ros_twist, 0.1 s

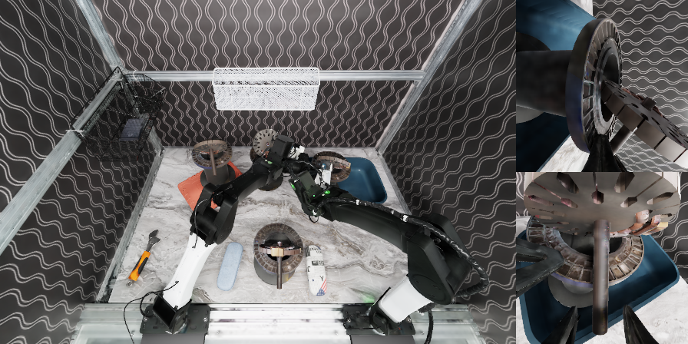R 390 -189 165, 72 -50 -48, -44 -86 24, 43. L 456 -164 175, 10 -93 -34, 0 -34 94, 1. Camera -55 57 800, 63 0 -78, 0 -100 0

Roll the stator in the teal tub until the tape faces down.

right_twist: {linear: {x: 0.000, y: 0.000, z: 0.000}, angular: {x: 0.00, y: 0.00, z: 0.00}}
right_gripper: {position: 0.039}
left_twist: {linear: {x: 0.000, y: 0.000, z: 0.000}, angular: {x: 0.00, y: 0.00, z: 0.00}}
left_gripper: {position: 0.002}
